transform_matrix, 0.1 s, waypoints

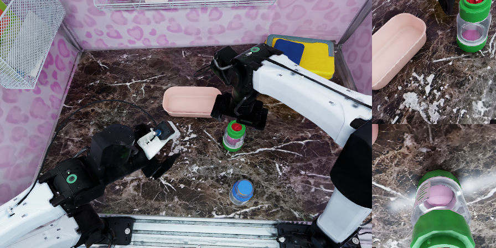R 294 -99 131, 0 0 -100, -31 -95 0, 92. L 211 94 172, 57 -56 -59, -78 -59 -19, 81. Camera -4 -8 699, 46 9 -88, 4 -100 -8
right matrix: 0.952 -0.307 0.003 0.294 -0.307 -0.952 0.003 -0.099 0.002 -0.004 -1.000 0.131; gripper: 0.092
left matrix: 0.244 -0.782 0.574 0.211 -0.575 -0.593 -0.564 0.094 0.781 -0.192 -0.594 0.172; gripper: 0.081

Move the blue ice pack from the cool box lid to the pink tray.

right matrix: 0.926 -0.331 0.180 0.362 -0.322 -0.943 -0.079 -0.160 0.196 0.015 -0.980 0.210; gripper: 0.093
left matrix: 0.244 -0.784 0.571 0.211 -0.572 -0.591 -0.568 0.093 0.783 -0.188 -0.593 0.172; gripper: 0.082
